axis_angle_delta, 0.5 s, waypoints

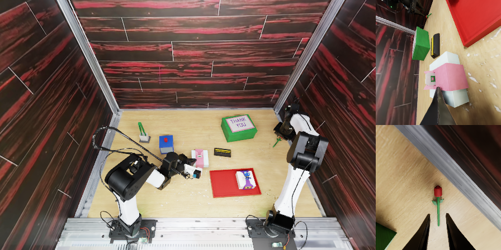R 463 -495 53, 19 -18 -96, -72 -69 -1, 31. L 313 24 53, 55 -74 -38, -50 8 -86, 0. Camera -123 50 883, 64 1 -77, 0 -100 -1

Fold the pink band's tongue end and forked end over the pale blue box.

right position: -0.1 0.0 -0.4; rotation: 0.31 0.76 0.57 0.5; gripper: 3.0
left position: 0.0 -0.4 0.0; rotation: -0.72 -0.54 -0.44 2.2
